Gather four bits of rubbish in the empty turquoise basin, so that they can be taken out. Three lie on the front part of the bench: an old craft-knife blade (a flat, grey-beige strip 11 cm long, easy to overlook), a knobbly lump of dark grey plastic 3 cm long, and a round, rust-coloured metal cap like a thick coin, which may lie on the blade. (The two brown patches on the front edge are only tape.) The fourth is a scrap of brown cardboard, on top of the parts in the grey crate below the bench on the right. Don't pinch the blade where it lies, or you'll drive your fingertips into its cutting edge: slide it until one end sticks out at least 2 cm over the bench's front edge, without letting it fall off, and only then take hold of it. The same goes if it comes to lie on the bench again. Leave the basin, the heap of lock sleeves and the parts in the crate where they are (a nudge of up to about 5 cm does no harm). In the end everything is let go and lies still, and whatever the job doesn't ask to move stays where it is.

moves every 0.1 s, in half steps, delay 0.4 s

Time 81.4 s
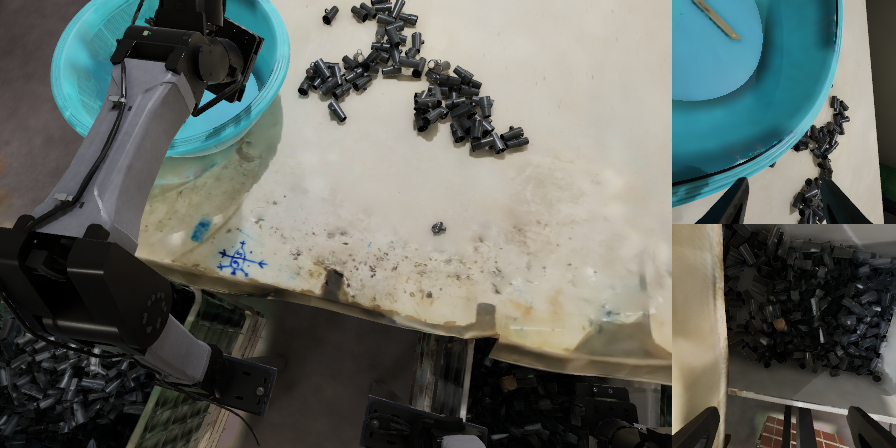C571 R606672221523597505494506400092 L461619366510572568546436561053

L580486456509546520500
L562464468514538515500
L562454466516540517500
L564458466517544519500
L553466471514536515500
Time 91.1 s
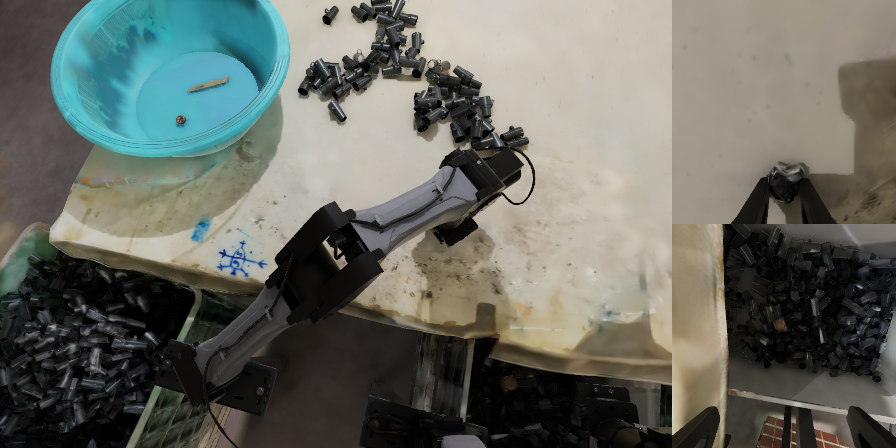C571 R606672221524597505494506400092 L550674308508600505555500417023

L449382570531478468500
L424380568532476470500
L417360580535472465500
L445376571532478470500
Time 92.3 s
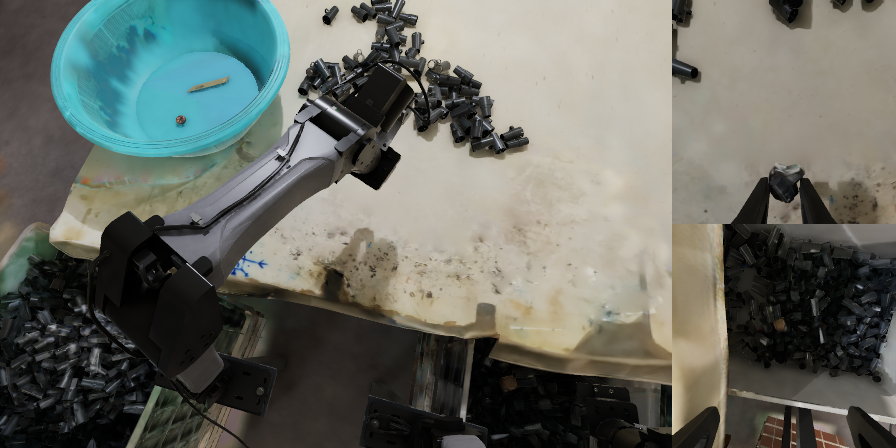C571 R606672221524597505494506400092 L513641331525589538581502441023

L498434511517500486500
L503438505515502486500
L503440505515502486500
L503440505515502486500
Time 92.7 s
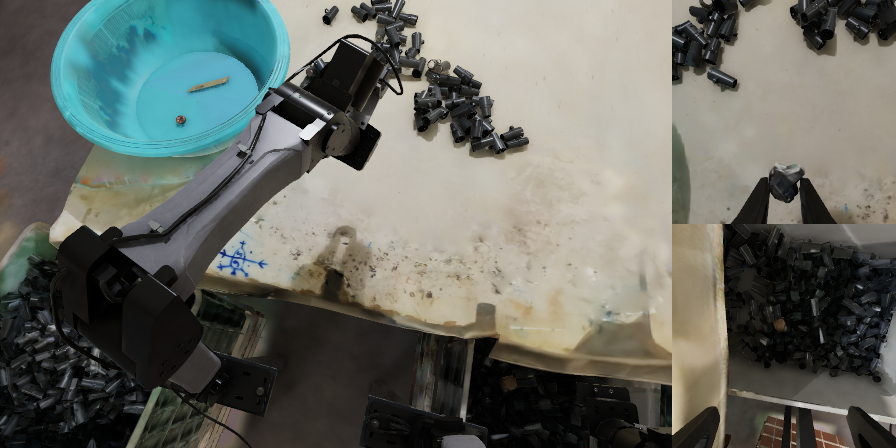C571 R606672221524597505494506400092 L507635337526585545585502447023

L503446505514502488500
L501464506510502491500
L501486504
hold
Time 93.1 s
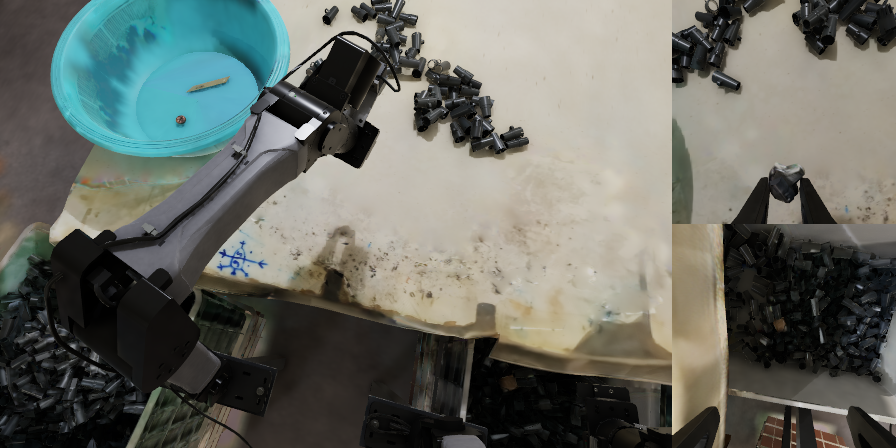C571 R606672221524597505494506400092 L507633337528584547585502447023

hold
L500504500
L500504500
L500504500
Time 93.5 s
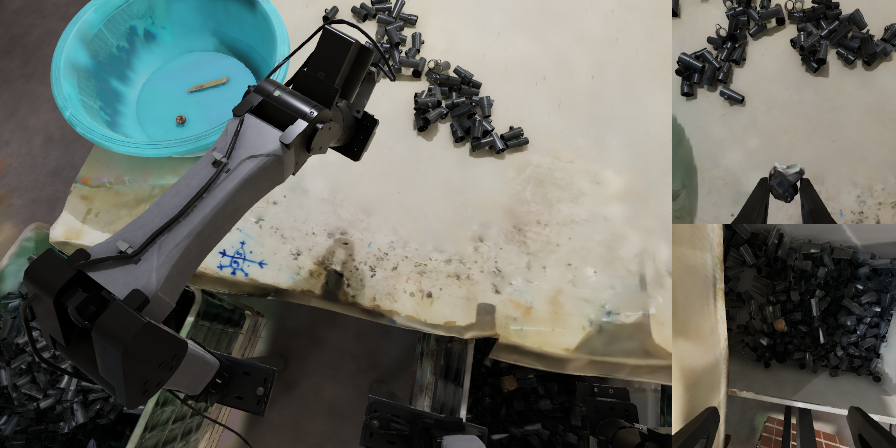C571 R606672221524597505494506400092 L507626338532579551585500447023

L500504500
L500504500
L500504500
L500504500
L500504500
L479504522500494500500
L457504543502486500500
L454504548503484497500
L450504555505482497500
L450506557505482497500
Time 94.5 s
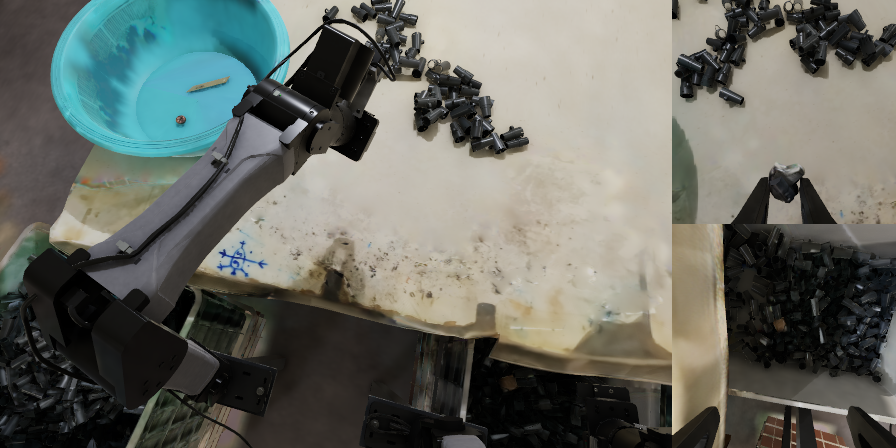C571 R606672221524597505494506400092 L507626338532579551584500446023

L441510564505480497500
L455514552504484499500
L455516550504486499500
L451514551504484499500
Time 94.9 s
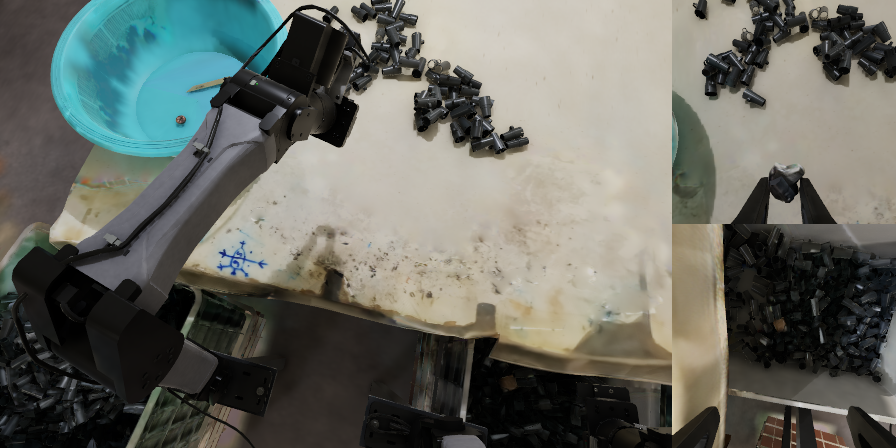C571 R606672221524597505494506400092 L499625344529578556589500454023

L438512558506482499500
L448514550504484499500
L448512548504484499500
L446510548506484499500
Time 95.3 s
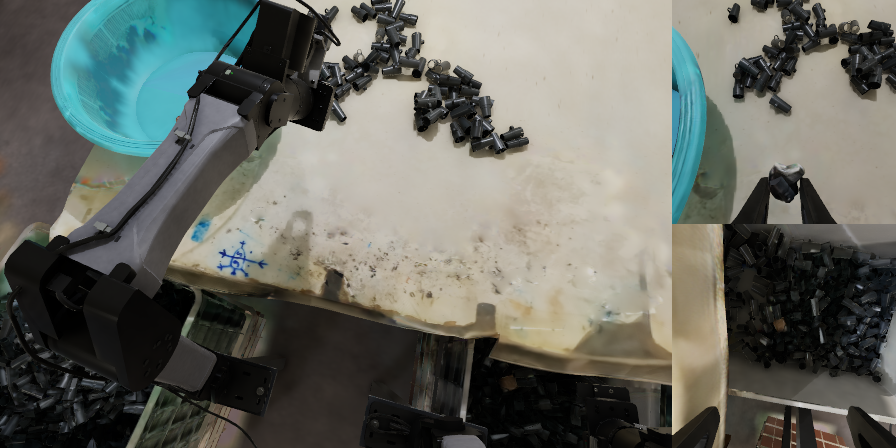C571 R606672221524597505494506400092 L490625351524576561593500462023

L433510555506482499500
L443510547506484499500
L443512545504486499500
L443510545506486499500
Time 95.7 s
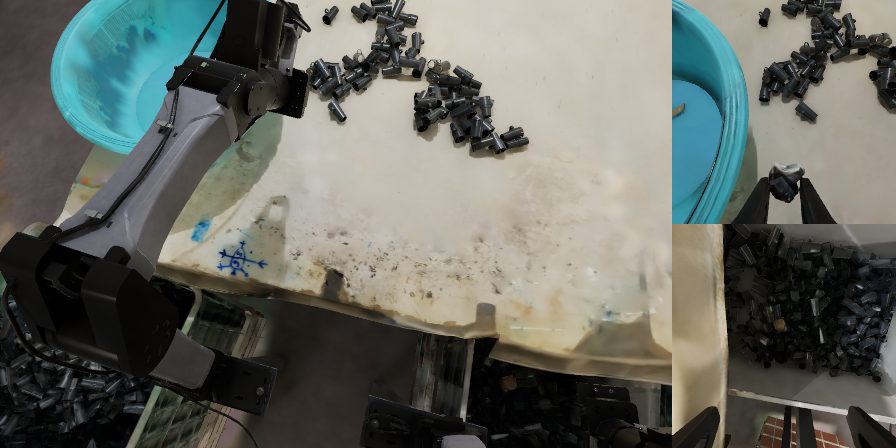C571 R606672221524597505494506400092 L480626358519574565596500471023

L430512550506482499500
L443510543504486499500
L444518540500486500500
L444522540498486499500
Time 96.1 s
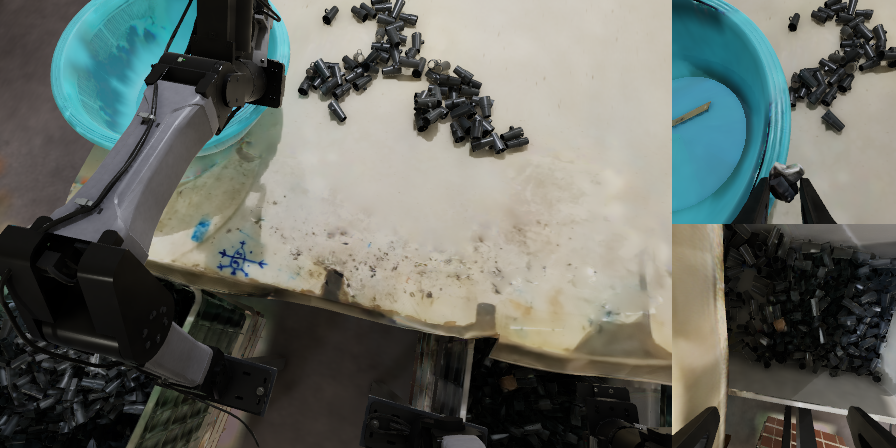C571 R606672221524597505494506400092 L469626363513572568598500480023

L433528545498484499500
L444522538498486499500
L450532533494488499500
L454540532491490498500
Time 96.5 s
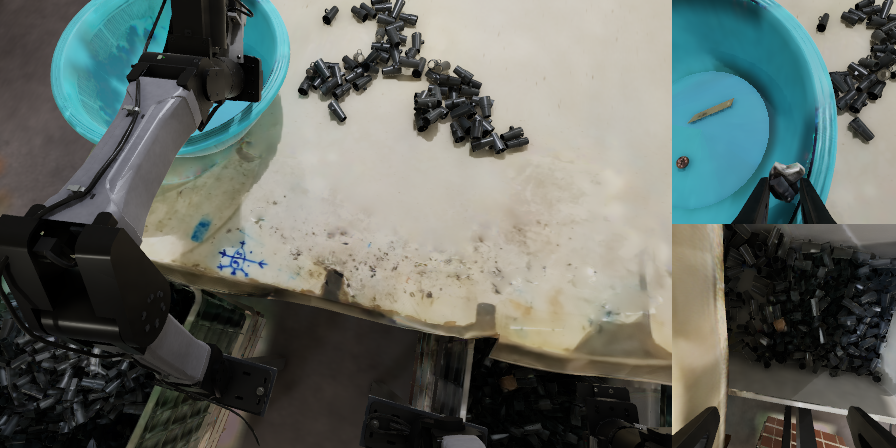C571 R606672221524597505494506400092 L458629367507573568599500489023

L444552530487488497500
L452550522487490497500
L453556518483490498500
L459562516479492497500
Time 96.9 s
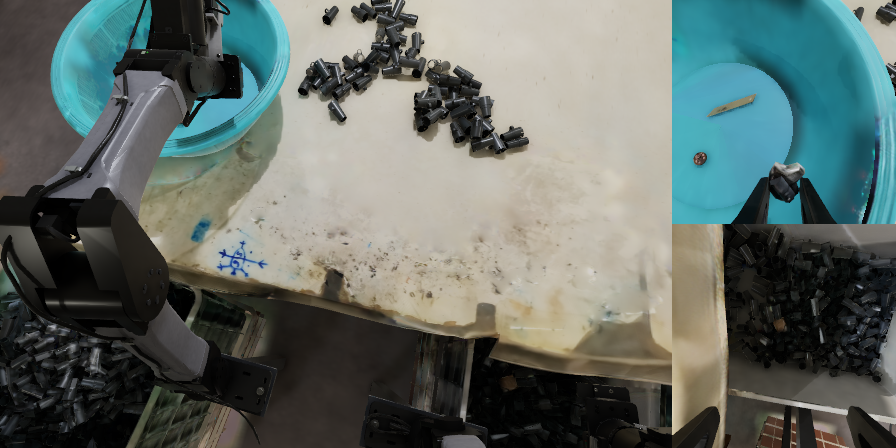C571 R606672221524597505494506400092 L448634371502575566600500497023

L455572519475490498500
L461568508475492498500
L459576500471492499500
L457576500468490497500
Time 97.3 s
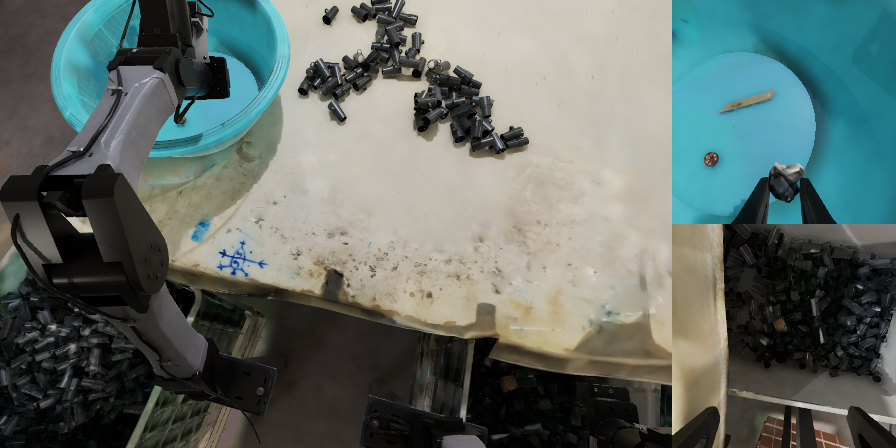C571 R606672221524597505494506400092 L439641374498578563600500503023

L448582506468488497500
L458574498471490499500
L460584489468490497500
L464588488467492498500
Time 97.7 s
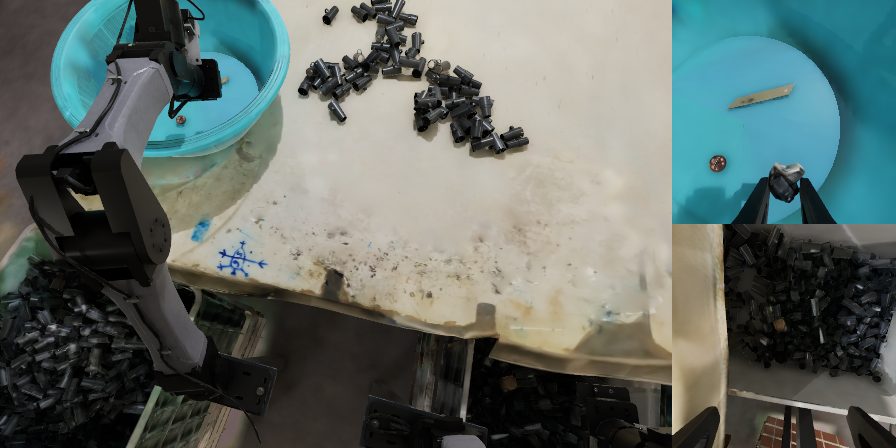C571 R606672221524597505494506400092 L432649378496582557600500508023

L471586493470494497500
L479590482470494497500
L492574475473496498500
L499554478479498499500
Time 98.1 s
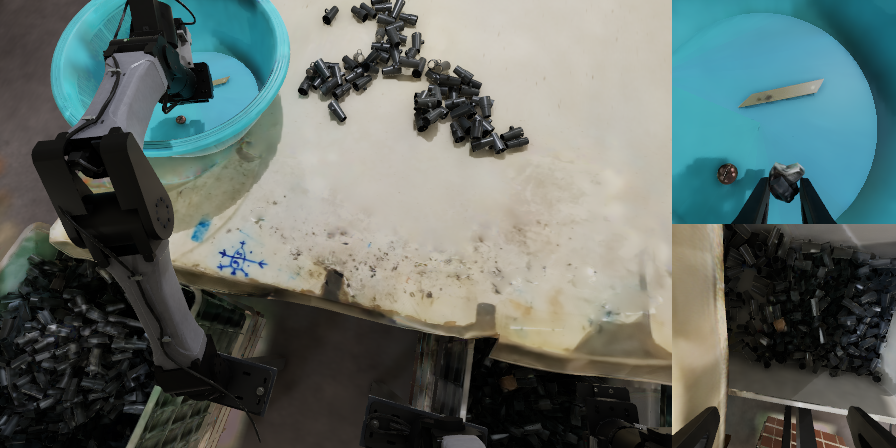C571 R606672221524597505494506400092 L425657381494587549599499512023

L502538483484498500500
L501536485485498499500
L501536485485498499520
L500534484485498499520
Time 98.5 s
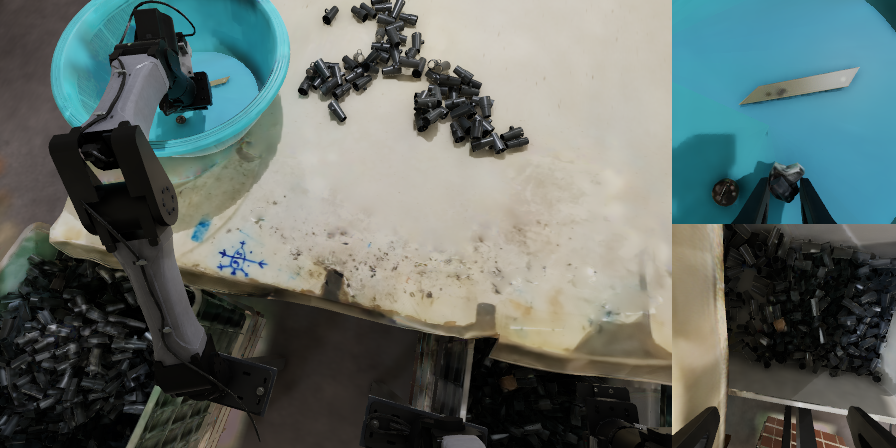C571 R606672221524597505494506400092 L422667381495591541599499515023

L502532483485498499513
L502530483485500499500
L502530483485500499500
L500530484485498499500
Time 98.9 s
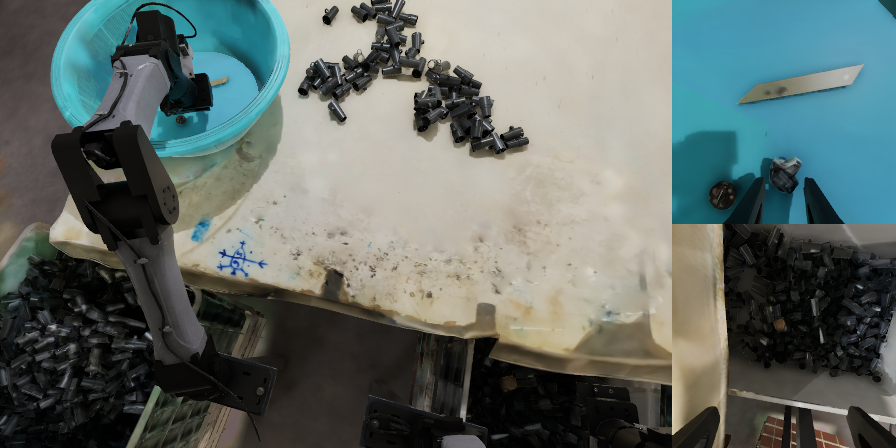C571 R606672221524597505494506400092 L422668381495591541599499515035

L504494483492500500500
L506454482502500501500
L522408470511504503500
L536372454519506504500
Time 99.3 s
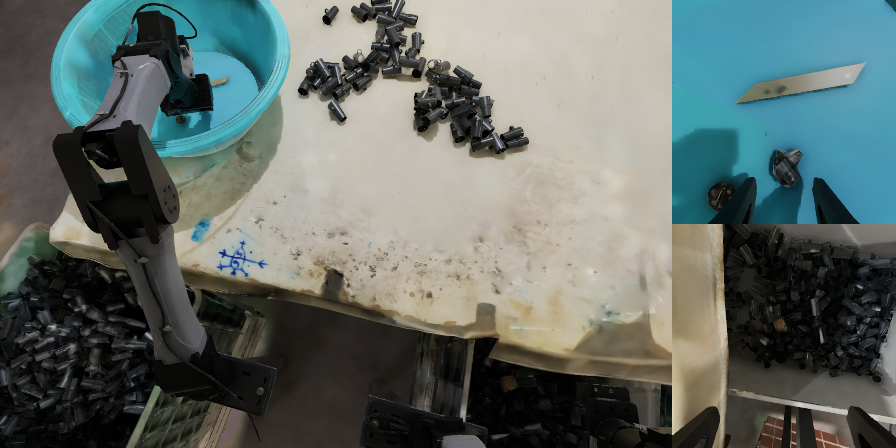C571 R606672221524597505494506400092 L422669381495592540599499515042

L548338443526510504500
L542358471528508504500
L551366473530512503500
L555386462525512502500
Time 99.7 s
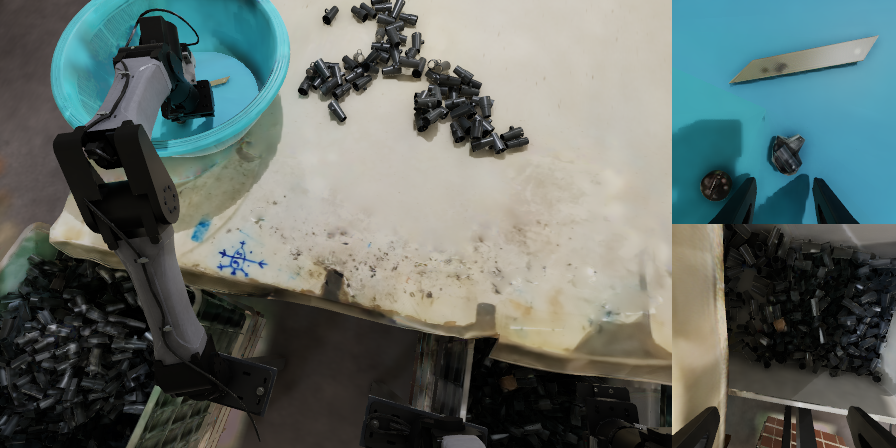C571 R606672221524597505494506400092 L423669376496594535599499515042

L563386439523514503500
L568362440530516503500
L570348440532516503500
L559368448527512502500
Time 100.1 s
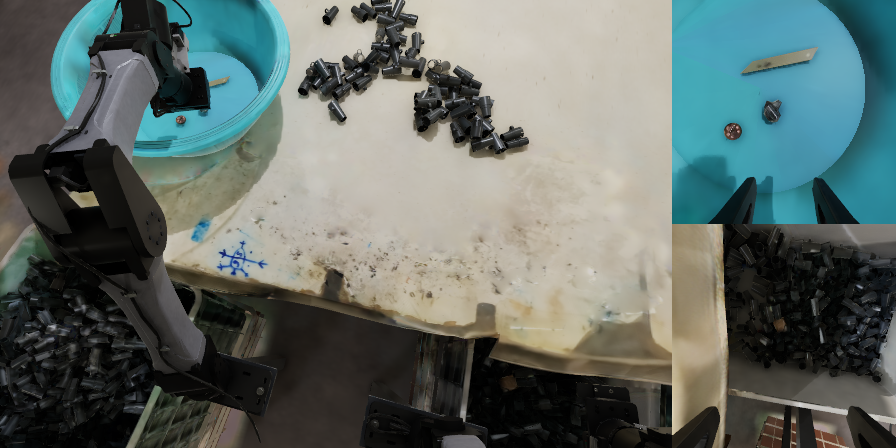C571 R606672221524597505494506400092 L429650368496590543599500511042

L547400449519510502500
L529448460508506500500
L515478470
L509488479
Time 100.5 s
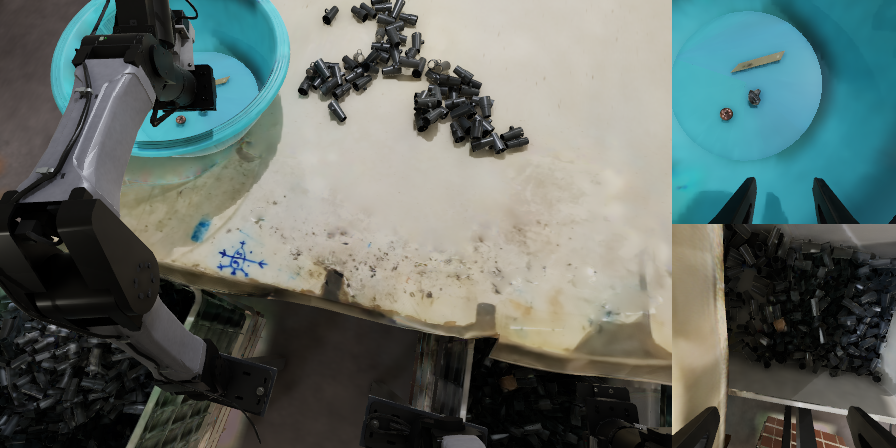C571 R606672221524597505494506400092 L438633360498585553600500504042

L508488482
L506486484
L507486486
L507482488
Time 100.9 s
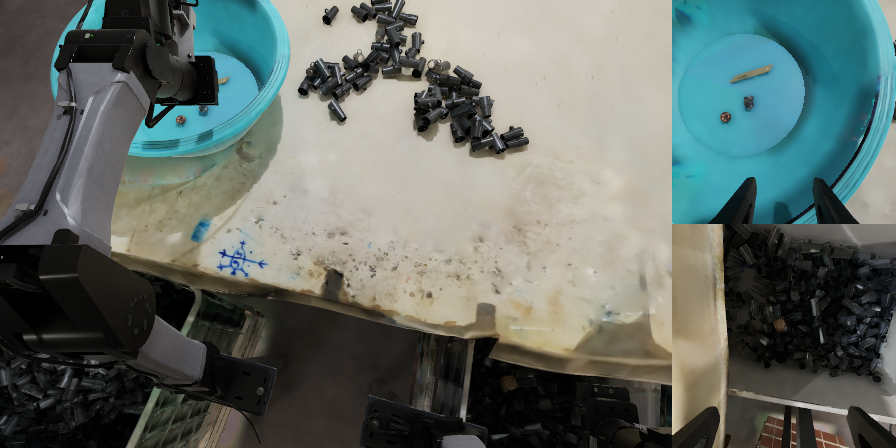C571 R606672221524597505494506400092 L442625357500582557600500501042

L506478492506500501500
L503484497
L500496500
L497504503
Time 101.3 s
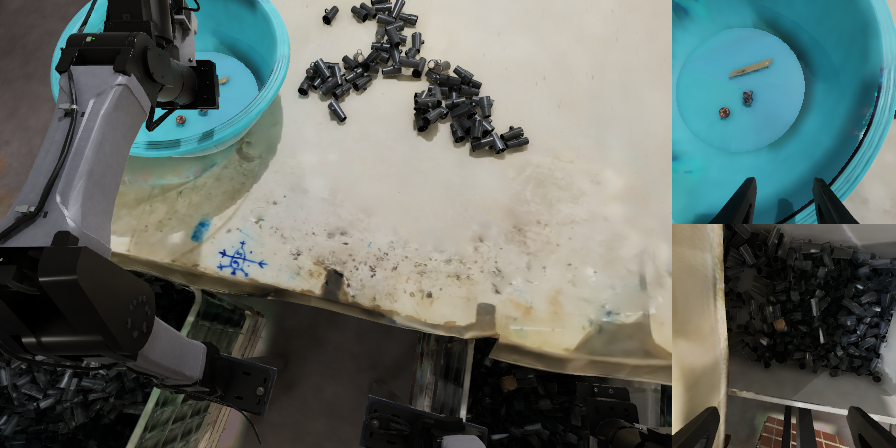C571 R606672221524597505494506400092 L443626355500583556600500501042

L497506503
L497502505
L497502505
L499502504
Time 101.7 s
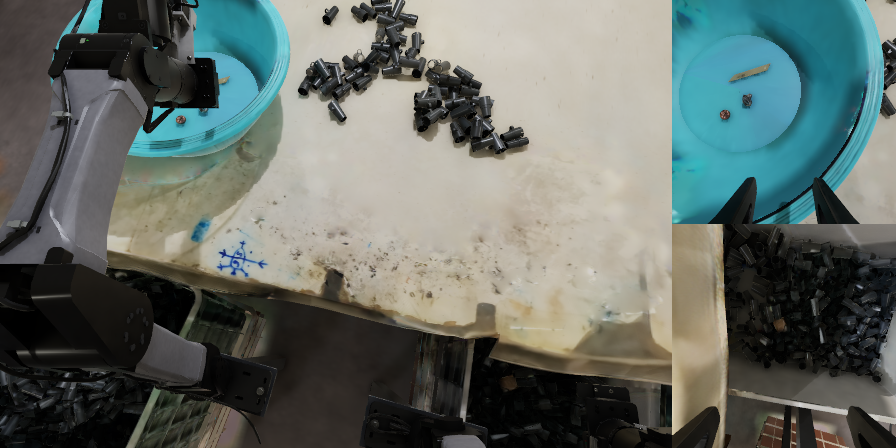C571 R606672221524597505494506400092 L443623354500582558600500500042

L499502504
L499502504
L499502504
L501502504
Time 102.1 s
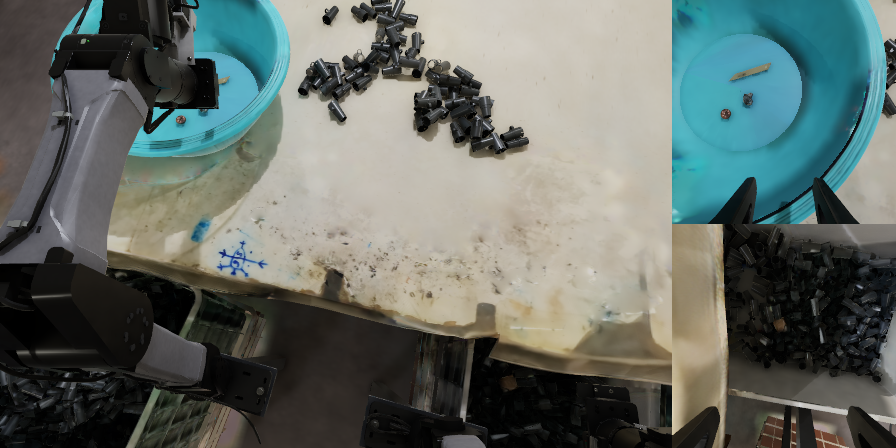C571 R606672221524597505494506400092 L443623354500582558600500500042

R500530500500500500465 L501502504
R500560500500500500465 L499502504
R500560500500500500482 L501502504
R502570500 L501502504
R514570499500500492500 L501502504
R514582499502500491500 L501502504
R512590499500500492500 L501502504
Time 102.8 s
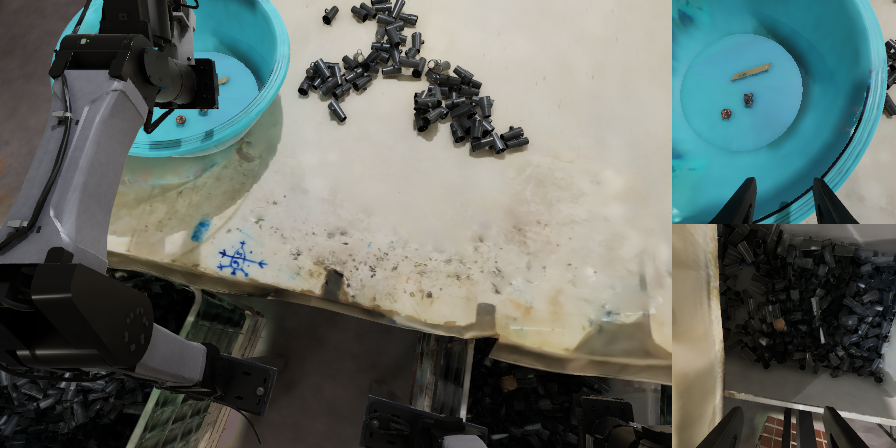C571 R606676221521598505494506400057 L443623354499582558600500500042

R518588498502500489500 L501502504
R524582498501500487500
R527582500501496485500
R529582501499494486500
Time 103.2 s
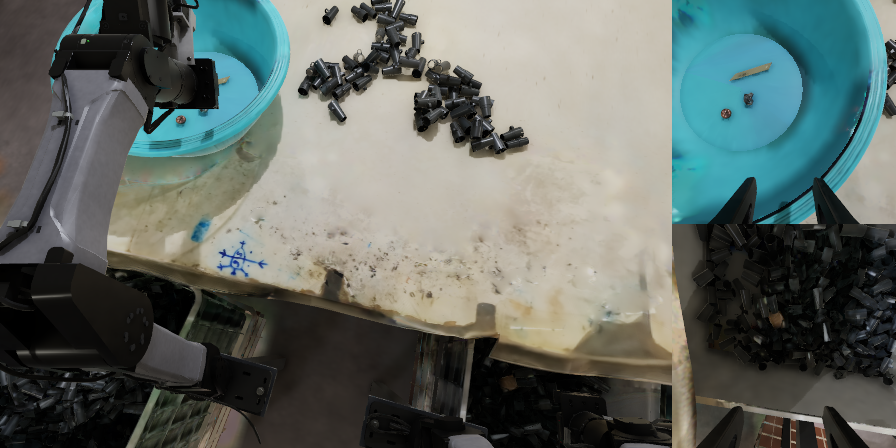C571 R604689221518598504493506400057 L443623354499582558600500501042

R529576501499494486500
R526576506499488488500
R529574509499482486500
R532570513499480486500
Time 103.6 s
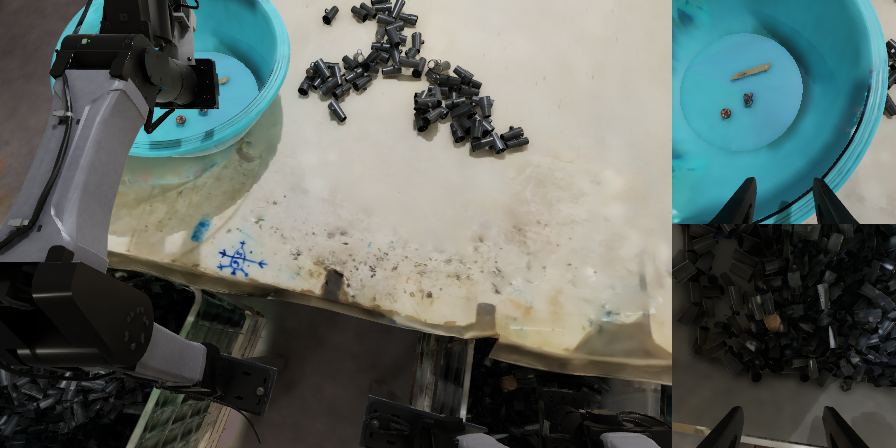C571 R605703221518598504494506400057 L443623354499582558600500501042

R533570517499474486500
R532572523499468486500
R527570526499466486500
R523566527499466488500
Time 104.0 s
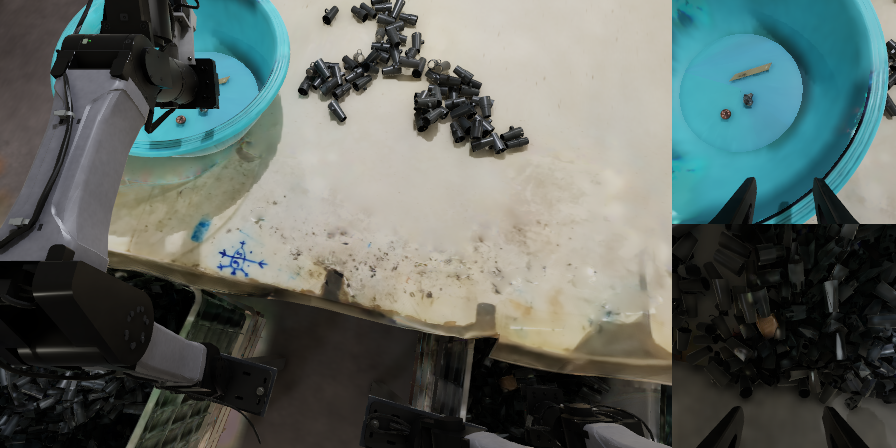C571 R604717221517599504498504400057 L443623354499582558600500501042

R521554528500468490500
R523546525500472490500
R518536524500474492500
R509530520501478494500
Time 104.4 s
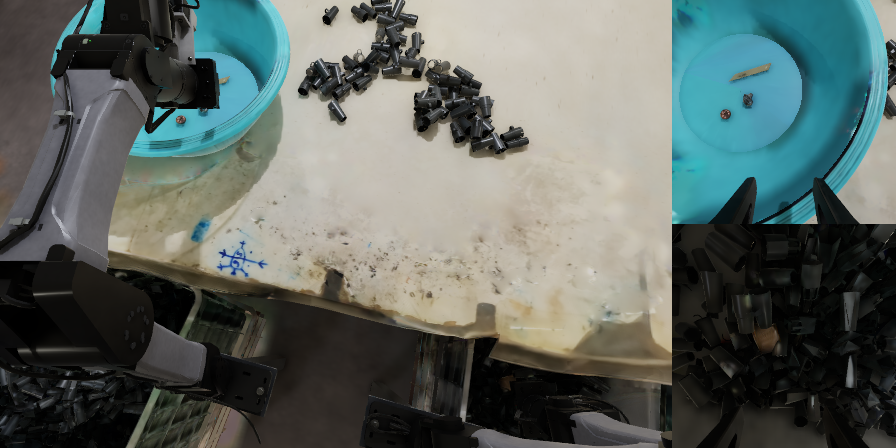C571 R606730223518598504510503401057 L443623354500582558600500500042

R504526517501482496500
R502524516501484496500
R502522516501486498500
R500520516501486498500
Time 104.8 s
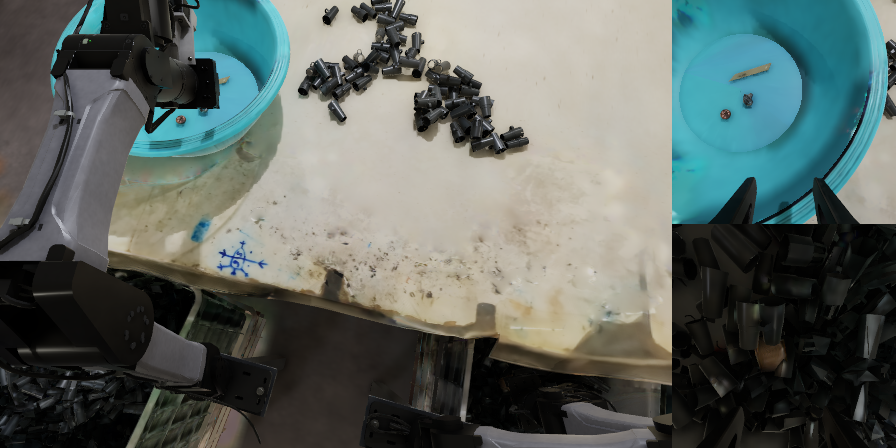C571 R609737225520598505522501402057 L443623354500582558600500500042

R500520516501486498500
R497520515501486498500
R495516514503490497500
R497510511503492497500
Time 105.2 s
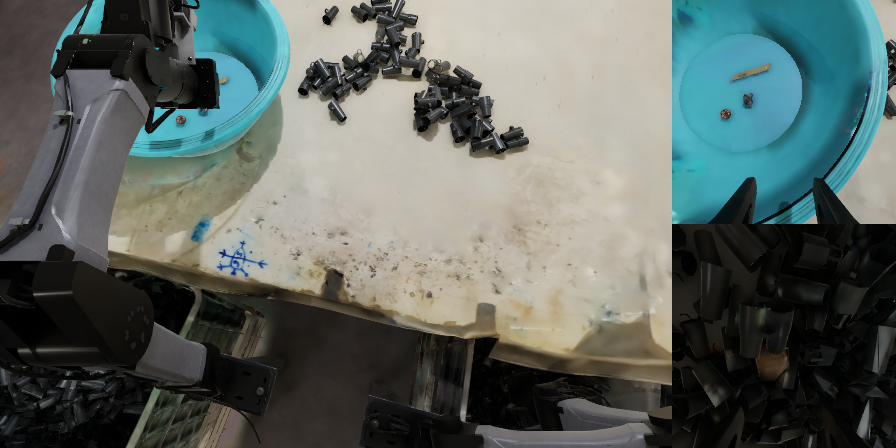C571 R610740226520598505528499404057 L443623354500582558600500500042

R497506511504494499500
R497504511504494499500
R497504511504494499500
R492504510504494499500
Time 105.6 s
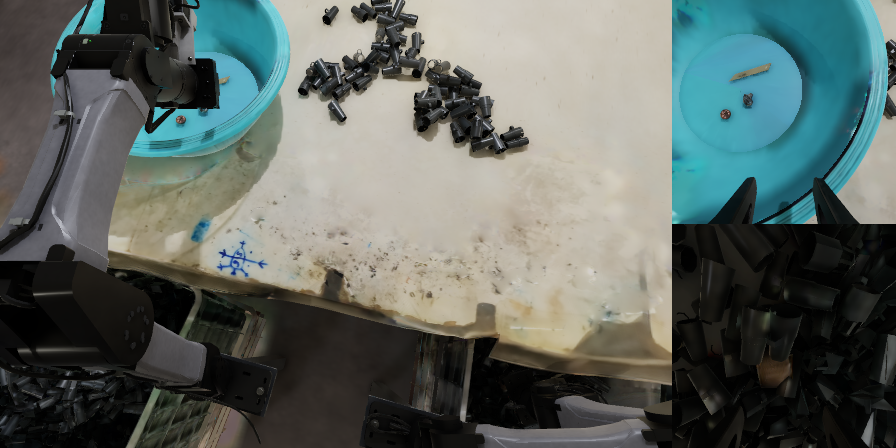C571 R610743227520598505531499405057 L443623354500582558600500500042

R492504508
R491504506
R493502504
R494500501
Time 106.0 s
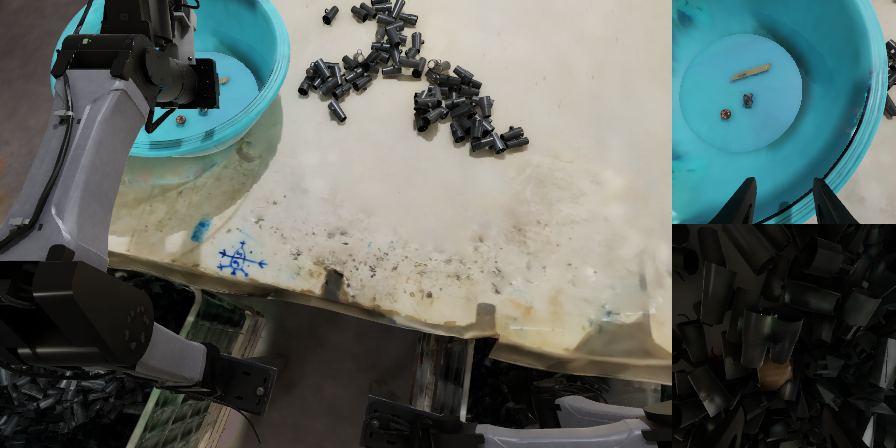C571 R611743227521598506532499405057 L443623354500582558600500500042

hold
hold
hold
hold
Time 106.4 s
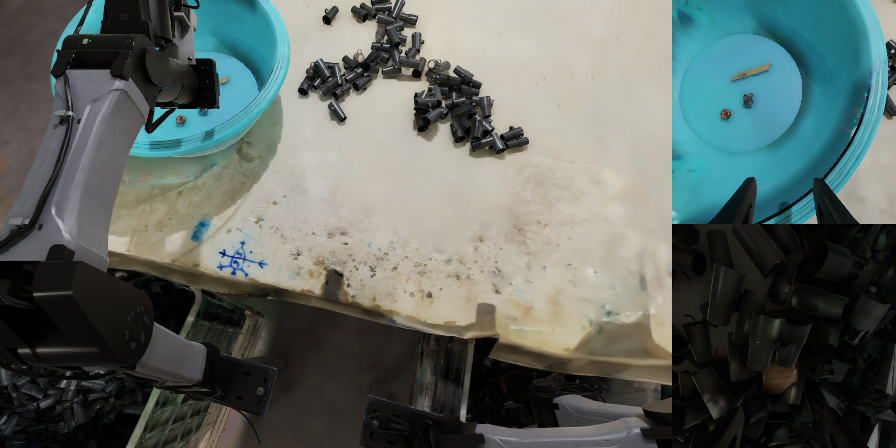C571 R611743228522597508534500406057 L443623354500582558600500500042

hold
hold
hold
R496508499499502502495
R489516498499502504495
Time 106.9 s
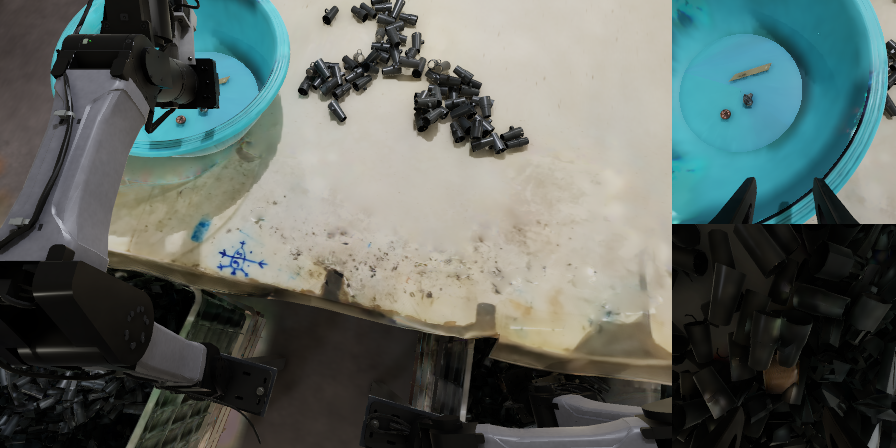C571 R610743228522597508534500406057 L443623354500582558600500500042

R485522497
R483526498498502507500
R494524499
R506522501496502501500
R515520501498502500500
R516518500
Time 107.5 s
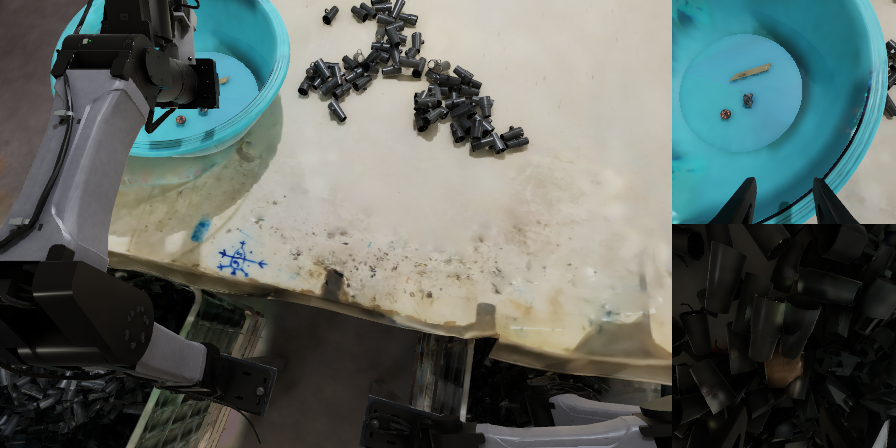C571 R607745228519598508534501406053 L443623354499582558600500500042

R514516499497504503500
R510518498497504505500
R508516498495504505500
R501514496496504507500
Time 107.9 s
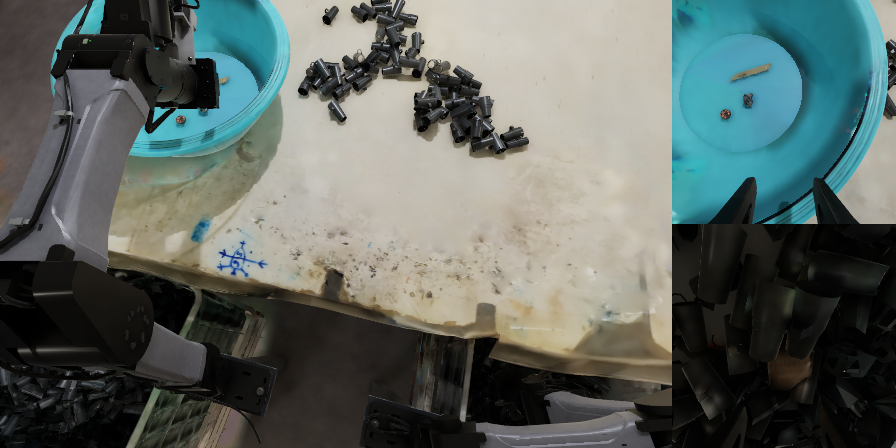C571 R606749228517598508535501406053 L443623354499582558600500500042

R495514495496504509500
R492514494496504509500
R494514493496504507500
R494514493496504507500
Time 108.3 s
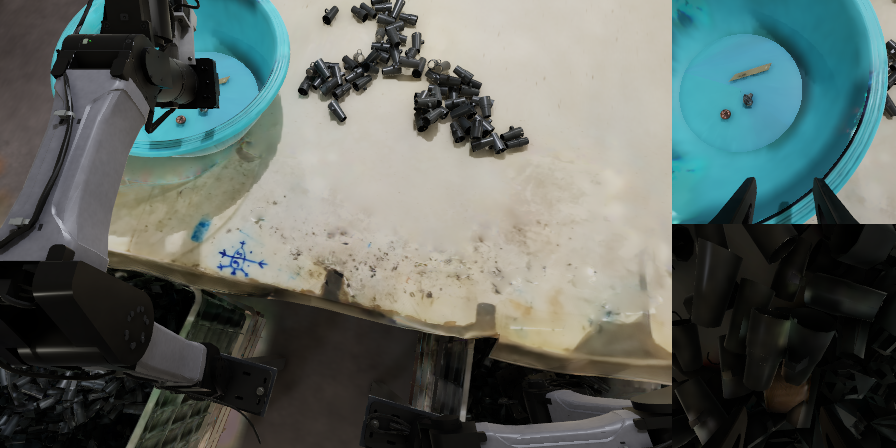C571 R610751229519598508536501407053 L443623354499582558600500500042

R494512493496504507495
R494508493496504507495
R494506493496504507492
R492506494496504507492
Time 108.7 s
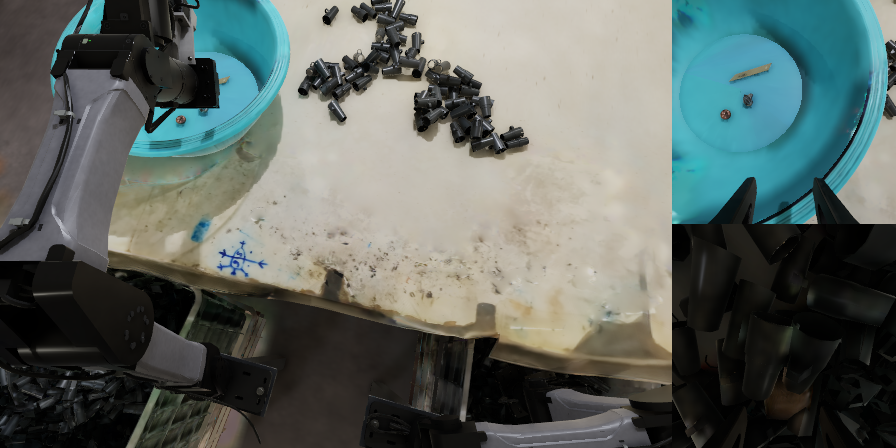C571 R610752229518598508536501407053 L443623354499582558600500500042

R494506493496504507492
R495504495495504505492
R493504496497504505492
R493502496497502503492
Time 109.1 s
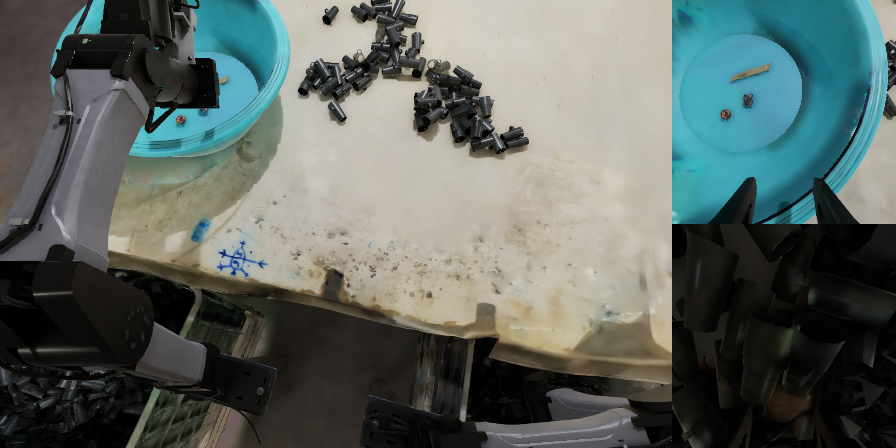C571 R610753229517598508536501407044 L443623354499582558600500501042

R495502495497502503492
R497502495498502500492
R498502499498500500492
R498500499500500500492
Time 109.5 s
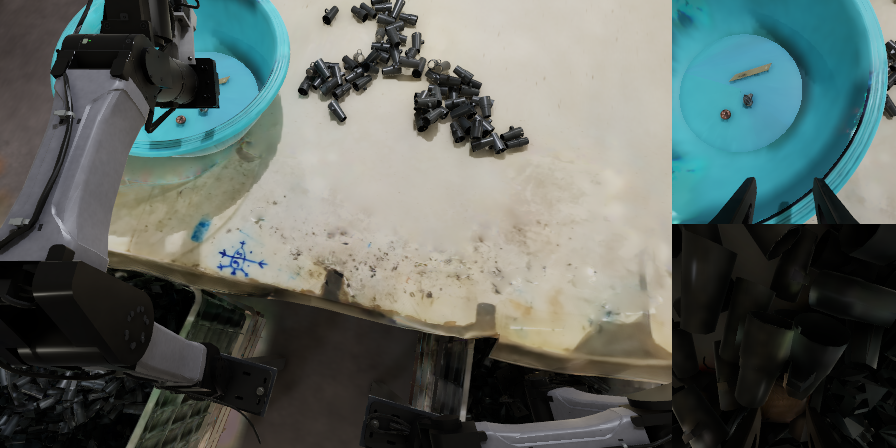C571 R610753229515599507535501406032 L443623354499582558600500501042

R496500501500500500492
R496500501500500500492
R496502501500500500493
R496500501500500500494
